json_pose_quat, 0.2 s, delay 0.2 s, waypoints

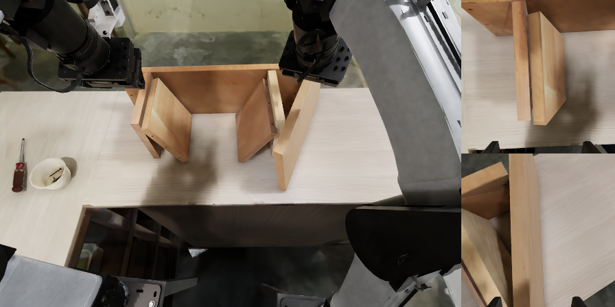R 424 -153 279, 43 -29 -86, -38 -92 13, 50. L 365 204 288, 39 3 -92, 5 -100 -1, 59. Camera 75 -22 578, 48 5 -88, 9 -100 -1
{"right": {"position": [0.424, -0.153, 0.279], "rotation": [0.110, 0.948, -0.171, 0.245], "gripper": 0.050}, "left": {"position": [0.365, 0.204, 0.288], "rotation": [0.009, -0.980, -0.026, -0.198], "gripper": 0.059}}

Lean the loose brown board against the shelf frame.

{"right": {"position": [0.419, -0.147, 0.272], "rotation": [0.099, 0.956, -0.164, 0.222]}, "left": {"position": [0.366, 0.204, 0.289], "rotation": [0.007, -0.980, -0.026, -0.195], "gripper": 0.060}}
